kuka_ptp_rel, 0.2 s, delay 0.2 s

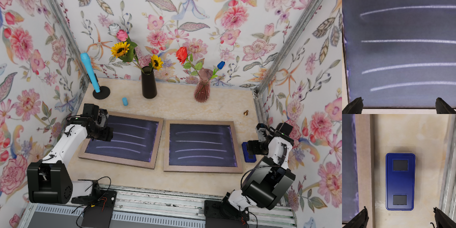R joints -34 88 60 -47 -11 -37, 279 -454 101, 32 1 -95, 7 -100 1, 78. L joints 3 75 53 -50 2 7, 274 314 116, 32 -2 -95, -6 -100 0, 80. Camera -145 -48 976, 56 3 -83, 9 -100 2

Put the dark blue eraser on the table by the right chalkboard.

R: PTP_REL {A1 0.02, A2 0.04, A3 0.05, A4 0.03, A5 -0.01, A6 0.02}
R: GRIP(78.1)
L: GRIP(80.1)
